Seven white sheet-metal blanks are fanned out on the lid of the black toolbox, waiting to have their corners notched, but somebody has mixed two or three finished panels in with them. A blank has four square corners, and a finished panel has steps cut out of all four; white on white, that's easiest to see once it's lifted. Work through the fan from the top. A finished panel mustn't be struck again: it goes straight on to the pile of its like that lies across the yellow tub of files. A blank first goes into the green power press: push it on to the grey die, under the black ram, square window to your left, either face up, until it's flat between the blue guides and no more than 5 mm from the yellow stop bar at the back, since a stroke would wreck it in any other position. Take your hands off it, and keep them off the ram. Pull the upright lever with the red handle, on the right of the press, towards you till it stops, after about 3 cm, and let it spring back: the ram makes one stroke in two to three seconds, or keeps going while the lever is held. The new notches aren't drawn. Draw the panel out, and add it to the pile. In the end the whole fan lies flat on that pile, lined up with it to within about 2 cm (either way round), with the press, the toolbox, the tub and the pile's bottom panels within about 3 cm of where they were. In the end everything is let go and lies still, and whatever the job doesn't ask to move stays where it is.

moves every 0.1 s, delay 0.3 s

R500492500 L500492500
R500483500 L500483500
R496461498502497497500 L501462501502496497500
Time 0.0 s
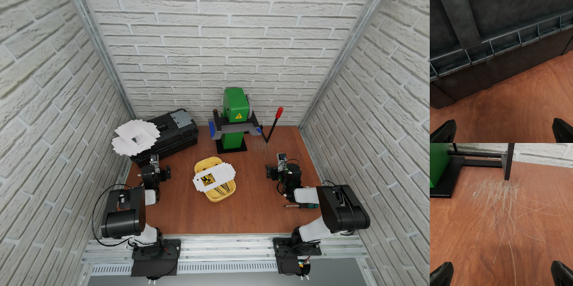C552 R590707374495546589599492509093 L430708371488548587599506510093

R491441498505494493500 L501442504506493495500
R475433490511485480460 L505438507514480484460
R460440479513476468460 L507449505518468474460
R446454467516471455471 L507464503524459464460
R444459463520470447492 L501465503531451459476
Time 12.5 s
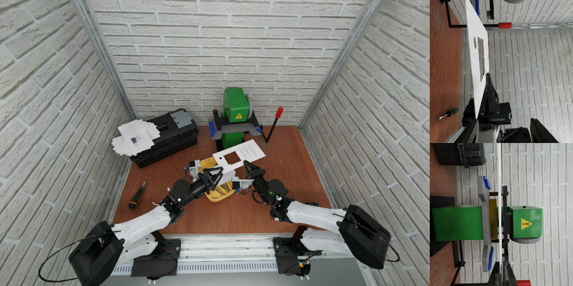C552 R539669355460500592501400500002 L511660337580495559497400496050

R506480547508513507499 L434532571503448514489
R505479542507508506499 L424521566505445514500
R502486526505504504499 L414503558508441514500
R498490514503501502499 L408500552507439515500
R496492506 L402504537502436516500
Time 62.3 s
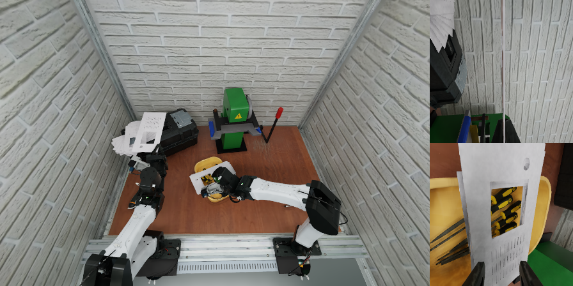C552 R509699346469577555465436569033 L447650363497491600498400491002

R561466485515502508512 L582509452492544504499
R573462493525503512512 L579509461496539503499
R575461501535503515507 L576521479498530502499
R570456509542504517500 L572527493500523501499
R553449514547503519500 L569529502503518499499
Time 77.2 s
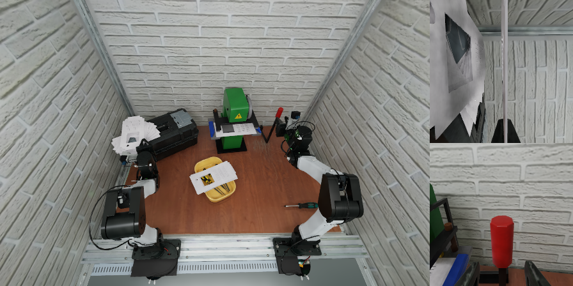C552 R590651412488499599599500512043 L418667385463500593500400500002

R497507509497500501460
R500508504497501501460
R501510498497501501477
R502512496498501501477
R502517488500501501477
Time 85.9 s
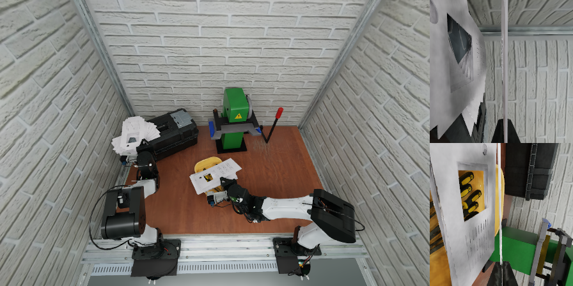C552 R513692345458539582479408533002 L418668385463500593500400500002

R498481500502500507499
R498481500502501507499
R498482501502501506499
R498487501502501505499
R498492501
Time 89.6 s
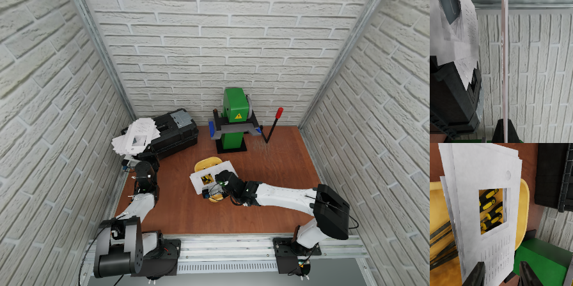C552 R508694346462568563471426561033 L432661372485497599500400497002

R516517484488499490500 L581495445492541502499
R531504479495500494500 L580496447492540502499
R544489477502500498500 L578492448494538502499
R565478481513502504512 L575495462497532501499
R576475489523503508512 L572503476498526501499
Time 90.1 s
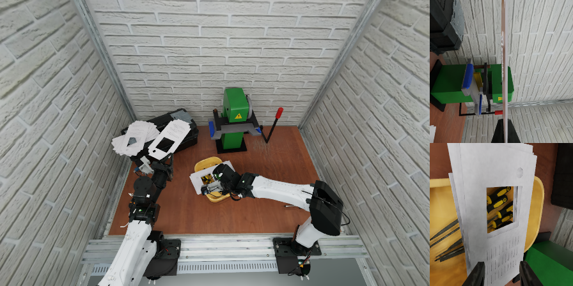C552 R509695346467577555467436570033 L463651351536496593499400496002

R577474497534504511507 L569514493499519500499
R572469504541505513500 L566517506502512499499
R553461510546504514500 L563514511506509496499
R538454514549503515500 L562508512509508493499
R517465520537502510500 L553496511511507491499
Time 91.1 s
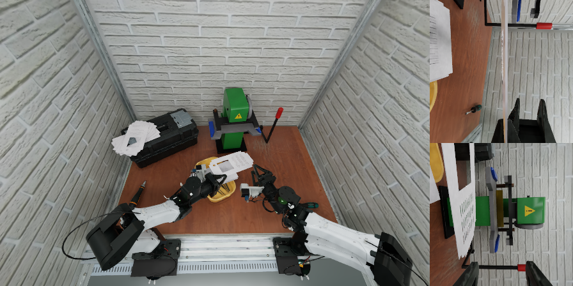C552 R547667346460504591502400505045 L520678341581516556511401512002

R497519501497498494500 L503473503507499493499
R497522501496498493500 L503477503506499495499
R498523501496498493500 L503478503506499495499
R498522501496498493500 L503481502505499496499
R499517500497499495500 L501487501504500497499
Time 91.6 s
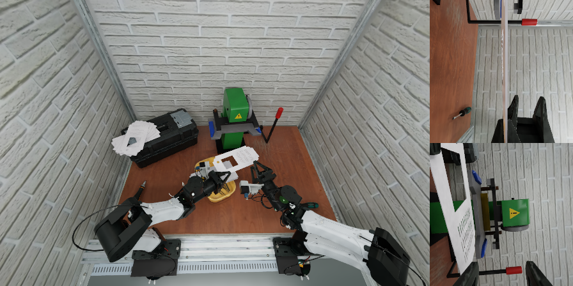C552 R546661347458495591506400497045 L522672342582506556504400505002

R499510499498499497500 L500494501
R500505499
R500503500
R500502500
hold
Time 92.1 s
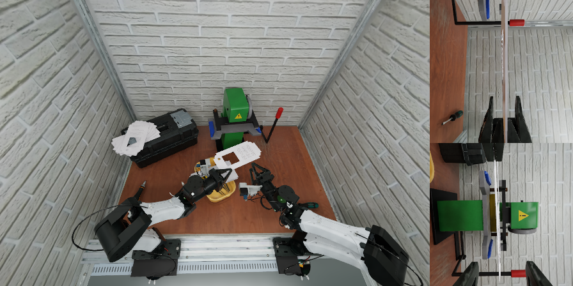C552 R545666347457499590501400500045 L523667343582500557500400500002

hold
hold
hold
hold
hold
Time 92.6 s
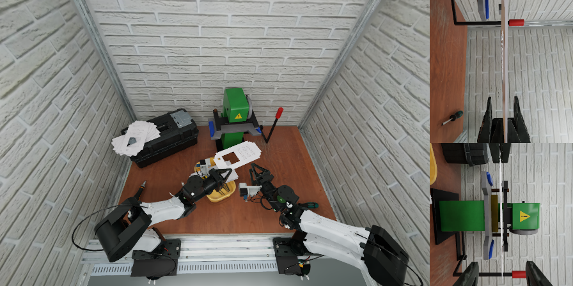C552 R545667347456500590500400500045 L523667343582500557500400500002

R496495500501501501500
R492492499502501502500
R485492505
R480489510503501502500
R482484518504501503500
R485477522506501505500
R491475517506500506500
R494477511506500506500
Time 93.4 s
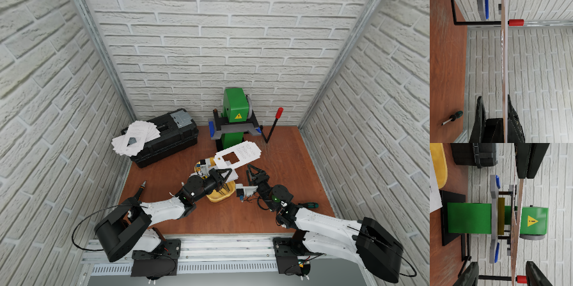C552 R541671349456505590496400504045 L523667343582500557500400500002

R496483504505499505460
R496489501504499503460
R497491501503499502475
R497496501 L500497499
R497496501 L500498500500499499515
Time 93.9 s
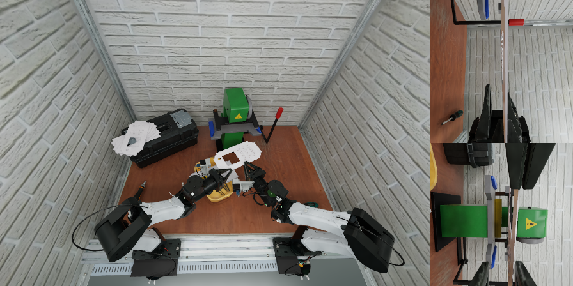C552 R539669353458502591499400501013 L524667343582500557500400500002

R497498501 L500499500500499500515
R497498501 L499499501500499500512
R497495501 L498503501
R497495501 L498503500
R497495501 L499503500
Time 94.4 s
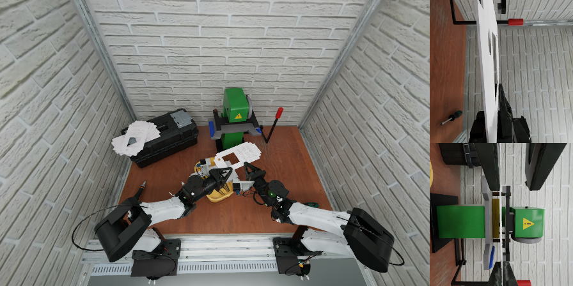C552 R539668353457501591499400501002 L524667343582499557499400500015

R497495501 L498501499499500501534
R497495501 L496499498499500501534
R499493501 L490496493499500501517
R500491501502500503499 L484497488
R497495500500501502499 L470504485498498503500
R496503499498501500499 L458510485498496504500
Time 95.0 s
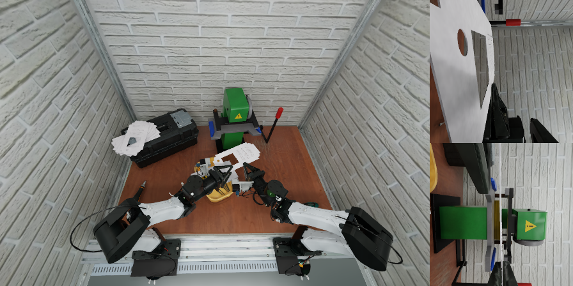C552 R538669353456502590497400501002 L523665342582498557498400499049

R484520495491501496499 L444519503500487507500
R472534492485500493499 L438526520502481509500
R459546489480499490499 L432536536502474513480
R457549488478500490499 L429545543500470515480
R461547489478501491499 L424539540501469515490
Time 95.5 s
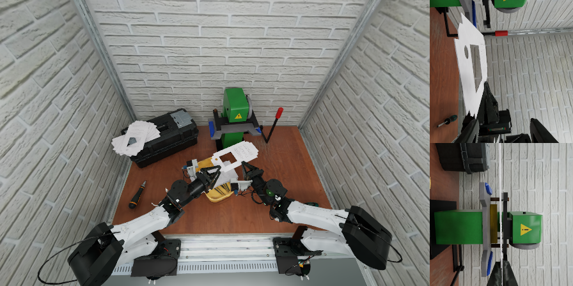C552 R534668352454502589498400502002 L508659340576493564497400493049

R467545489479502491499 L420532536503468514500
R481534492485503493499 L415528529503467514500
R492525494489504495499 L414526524503467515500
R501516497494504498499 L413524516501467515500
R503509498496504499499 L413522510500468515500
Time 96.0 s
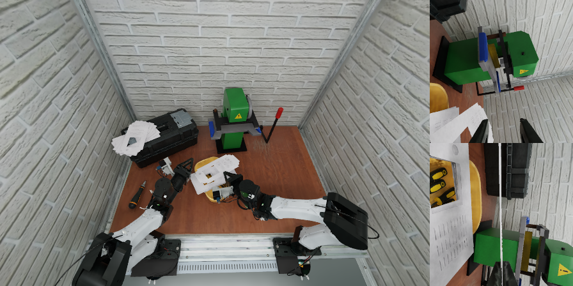C552 R515683348451529582484404525002 L476669357544498590516402490030

R503505499498503500499 L414519501499468515500
R502503499499503500499 L415519497498468515500
R501502499 L427518499497473513500
R501502499 L438517505496477511500
R501502499 L461512509496486507500
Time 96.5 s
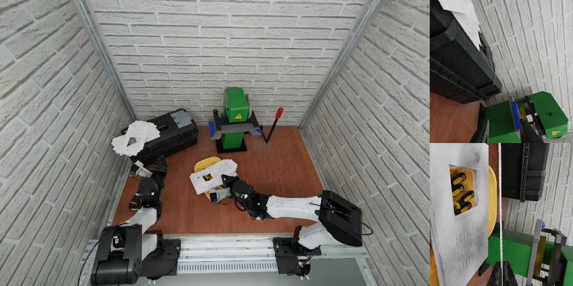C552 R514688347453537580481407532002 L440674363500498600536407499030

L477503513499492504500
L490499509500497502500
L494504504
L496508499
L497509499
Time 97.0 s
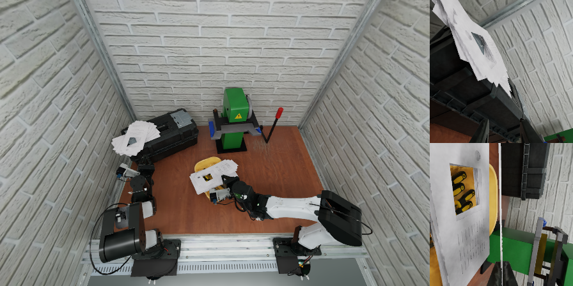C552 R515689346455537581482407532002 L421677367477499597545411510030

L497509499
L497509499
L498509499
L499508500
L500508500
L500506499
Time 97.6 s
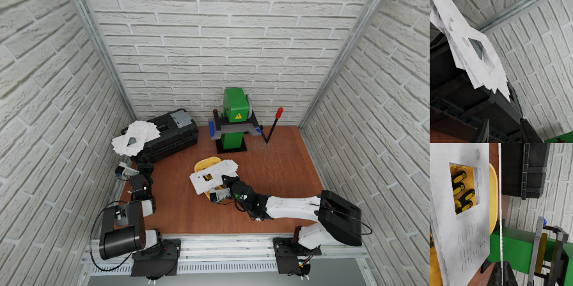C552 R515689346455537582483407532002 L420676367476499597545411510030

L500505499
L500503499
L500503499
L500503499
L500502499
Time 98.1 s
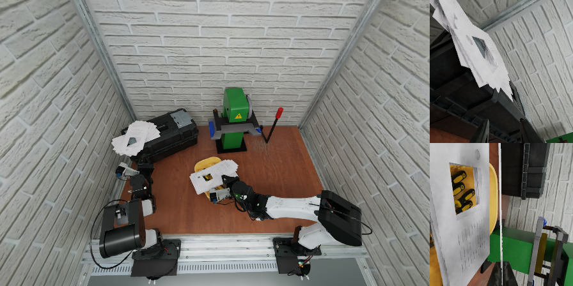C552 R515689346455537582483407532002 L420677367476500597545411511030

hold
hold
hold
hold
hold
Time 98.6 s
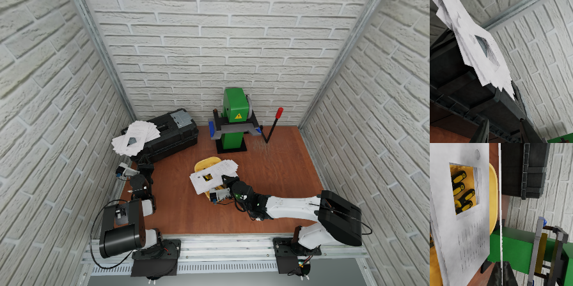C552 R515689346455537582483407532002 L420678367475501597545411512030

hold
R502505500 L500499504502501495500
R504510500500500499499 L500498508504502489500
R504516501 L498498518507502476500
R505521502 L495495528511503465500
R506522501 L494491536512503463500
R507519501 L494490537512503465500
R503508501 L495491533510503475500
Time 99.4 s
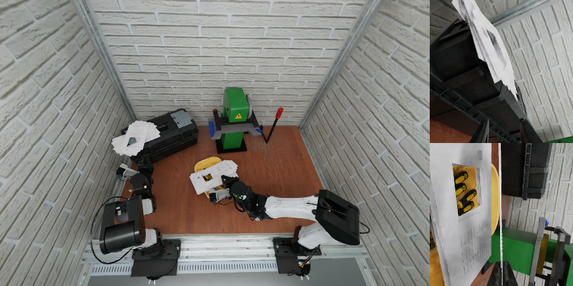C552 R514691347455537581482407533002 L419681369476504597533407512030

R500500501 L496492530507502483500
R502501500500500501533 L498494522505502491500
R503502501500500501533 L498493516504501495500
R505509500496500498522 L500495510503501497500
R507516498492500495500 L500494507503501498500
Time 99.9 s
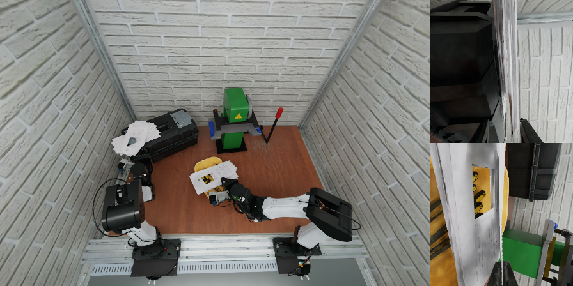C552 R514695346455538581481407533006 L416680381476503597503400504030

R509526494485500491500 L501494507503502499500
R511532490479500487500 L501494506503502499500
R513531489473500485500 L501494506503502499500
R516529489469500483500 L501494506503501499500
R516522491470501484500 L500494506503501499470
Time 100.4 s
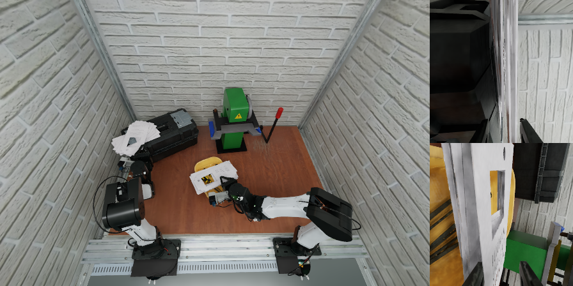C552 R514698345456544578478410538033 L416679383476503597501400503030

R516519490471501485500 L501494506503501499470
R515520490473501485500 L501495505503501499489
R516523490474501485500 L501502503
R516522492478501487500 L502497502
R516519493482502489500 L502495501
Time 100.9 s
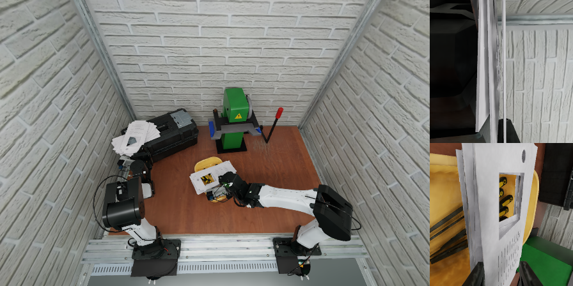C552 R513698346462568563468426560033 L415678384476500597501400500002

R515509490487501492500 L503484499
R515500488492501495500 L504474497500502500499
R529487483500502499500 L519464486500508500499
R542473480507503503500 L534456478502514501499
R563462482520505510512 L556457466502523501499
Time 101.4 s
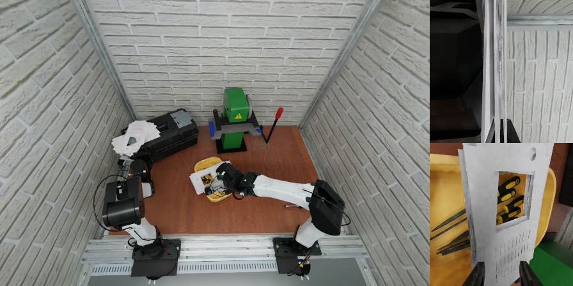C552 R513698347469580552463439570033 L415677384476501597499400501002

R572457489531506515512 L572469457500529501499
R572456496542507518507 L584482453497534501499
R565449503550507521500 L586487453496536501499
R546446513552507521500 L585488453495536501499
R532443518551507520500 L584489451495536501499
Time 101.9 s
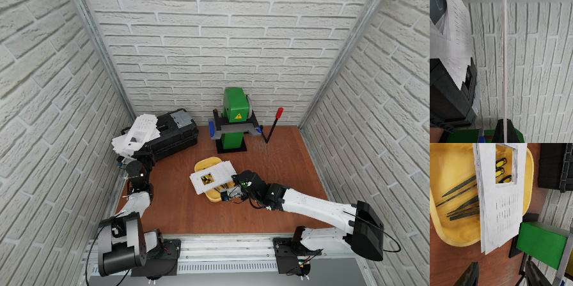C552 R530686339461563567473423558044 L430660373496496600500400496002

R513453522537505514500 L583490450494535501499
R505465521525503509500 L581488451495534501499
R502474514516501507500 L578490458497530501499
R502483506510500505500 L575492465499526501499
R502490500506499503500 L571505478501519500499
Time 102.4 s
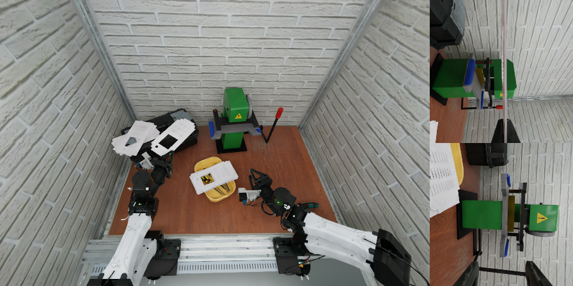C552 R545672344458511590496401511044 L464652355542498591499400499002

R503498499 L566512490503512500499
R503504499 L563517500505507498499
R504506499 L560517503507504497499
R503507499 L556509502510503494499
R503507499 L554497502512503491499
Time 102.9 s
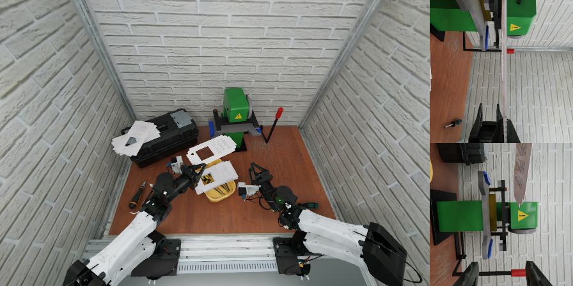C552 R544666347458499591502400500044 L498658342574507567503400507002

R502505499 L539484503513501489499
R501502499 L527473504513500489499
L512460505514498488499
L505458505513497488499
L501466503510498491499
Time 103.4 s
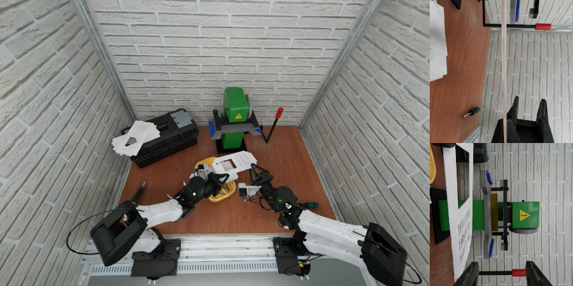C552 R545667347458500591501400500044 L522677342580516558511401512002

L500474502508498493499
L500477501507499495499
L501478501507499495499
L501481500506499496499
L500485500505499497499
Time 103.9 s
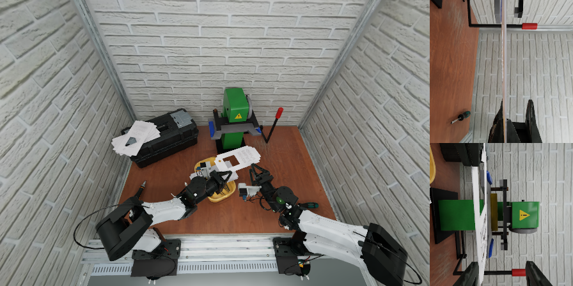C552 R545667347458499591501400500044 L524672343580507560504400506002

L499491499503499498499
L499495500
L499497499
L499498499
hold
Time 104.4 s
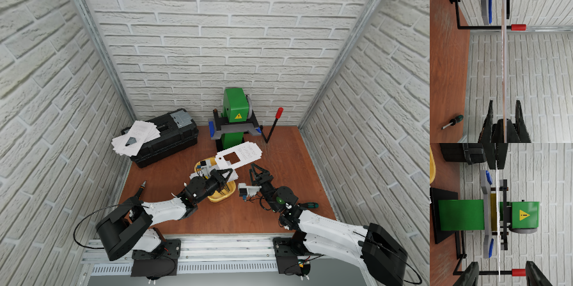C552 R545667347458499591501400500044 L524668343579501561500400501002

hold
hold
L501503500
L501503500
L500503500
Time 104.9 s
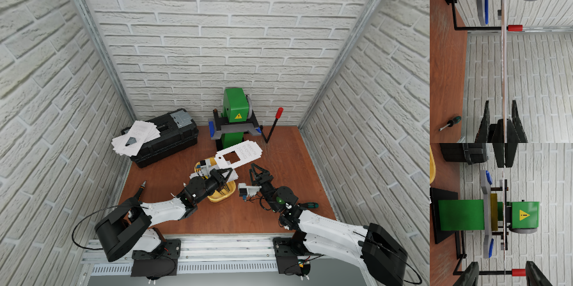C552 R545667347458499591501400500044 L524666343579499561499400500002

L500503500
L500503500
L500503500
L500503500
L500503500
L500503500
L500502500
R499500504 L500502500
R497499507 L500502500
R492497515 L500502500
R488494523501500500500 L500502500
R487486523503500501500
R488479518505499503500
R492478510506499504460
R495480507505499504460
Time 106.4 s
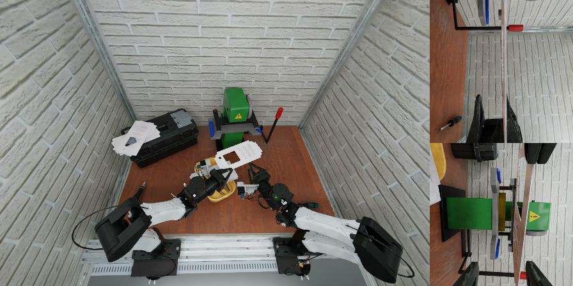C552 R544672351459505591496400504044 L524667343579500561500400500002

R496485505504499503475
R496492504 L501496499
R496492504 L501496499
R496493504 L501497499
R497493503 L501497499
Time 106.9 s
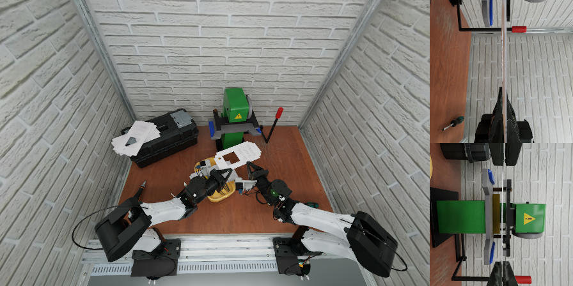C552 R542668354459501591499400501002 L524668343579502562501400502002

R497495502 L501499498
R498497501 L502500497
R499498501 L502500497500502500515
R499498501 L502501497500502500515
L502501497500502501511
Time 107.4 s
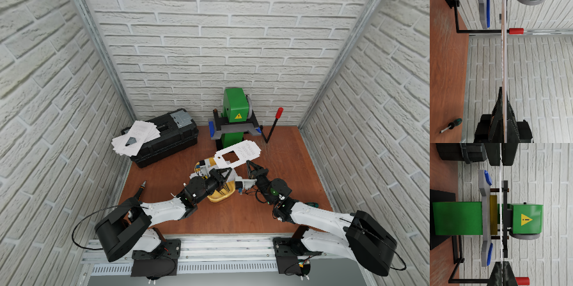C552 R542667354458500591500400500001 L523667344578500563500400501002

R500496499 L500504501
R501497499 L499505502
R501497499 L499505502
R501497500 L497503501499499502534
R501497499 L496502500499499502534
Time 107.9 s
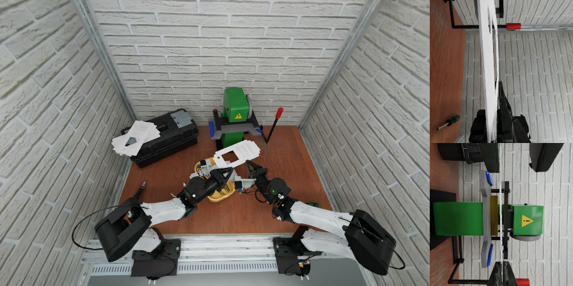C552 R541667355458501591499400500002 L524666343580498560498400499015

R501497499 L489498495499499502518
R501497499 L483495490
R498500499499500501499 L468500487499497503500
R494503498498500500499 L457510487498495505500
R481515495492499498499 L444524505499490508500
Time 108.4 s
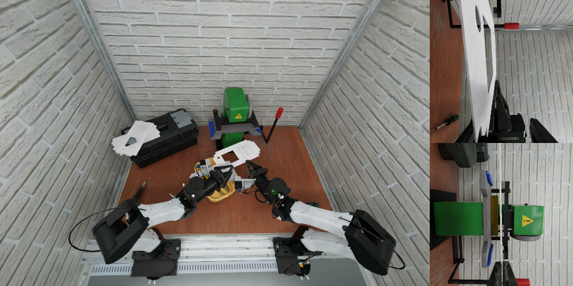C552 R541667355458501591498400500002 L523663342580497560497400498049

R467526491487498496499 L435531524500484511500
R456538489482497493499 L430537541501480513481
R454548489478498491499 L430538545502480514481
R459550490478500490499 L427533541503480514489
R463548490479501490499 L425528535505480513500
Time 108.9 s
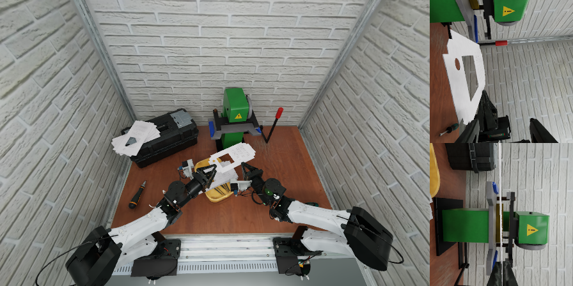C552 R534670352455507589496400506002 L503661343572494569499400492045

R477538493484502492499 L421521524506481513500
R488528495489502494499 L418519519506481513500
R498518498493503496499 L417516513506481513500
R501512499496503498499 L419516509505482514500
R500508499497502499499 L421515500504482514500
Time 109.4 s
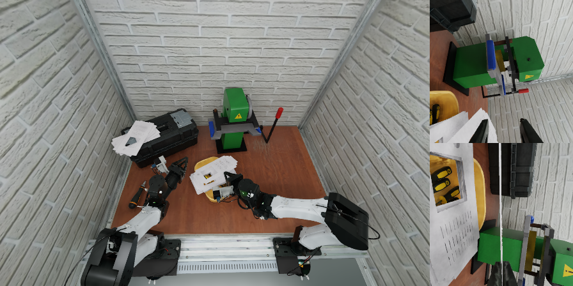C552 R517684348452532582484405528002 L469671360546501589517402492030

R500507499 L422512492504482514500
R499507499 L424510486503482514500
R499506499 L425511485502482514500
R499505499 L441509493501486512500
R500503500 L455507503500490510500
